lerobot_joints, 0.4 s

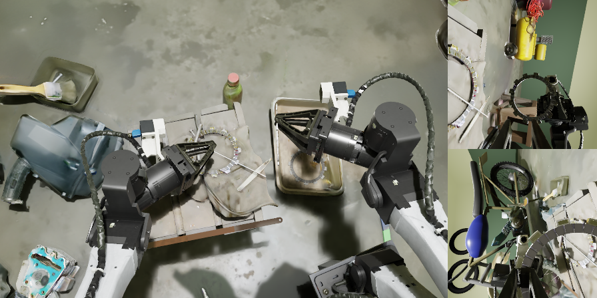R joints -8 63 35 10 -50 82, 333 -177 490, 71 67 -20, -21 -6 -97, 15. L joints -25 95 52 21 46 -75, 345 -38 445, 27 -93 -26, 10 -24 97, 23. Camera 160 10 1094, 26 -11 -96, -37 -93 1
{"right_j1.pos": -8.2, "right_j2.pos": 63.2, "right_j3.pos": 34.9, "right_j4.pos": 10.3, "right_j5.pos": -50.4, "right_j6.pos": 82.0, "right_grip.pos": 16, "left_j1.pos": -25.3, "left_j2.pos": 94.9, "left_j3.pos": 52.3, "left_j4.pos": 20.5, "left_j5.pos": 46.5, "left_j6.pos": -75.3, "left_grip.pos": 25}

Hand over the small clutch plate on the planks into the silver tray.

{"right_j1.pos": -10.6, "right_j2.pos": 67.2, "right_j3.pos": 35.5, "right_j4.pos": -5.8, "right_j5.pos": -38.5, "right_j6.pos": 75.5, "right_grip.pos": 0, "left_j1.pos": -29.4, "left_j2.pos": 91.2, "left_j3.pos": 61.0, "left_j4.pos": -4.7, "left_j5.pos": 28.5, "left_j6.pos": -69.9, "left_grip.pos": 25}
